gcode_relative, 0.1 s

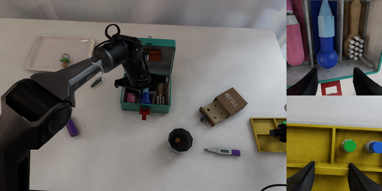R 266 -446 30, 33 3 -94, 4 -100 -2, 44. L 363 17 84, -5 -24 -97, -2 -97 24, 46. Camera 6 10 693, 50 2 -87, 5 -100 1

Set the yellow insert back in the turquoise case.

T1 G91 G1 X0.6 Y-0.4 Z9.3 A-0.1 B-0.1 C-0.1 S0.0
T2 G91 G1 X0.0 Y0.0 Z0.0 A0.0 B0.0 C0.0 S44.9
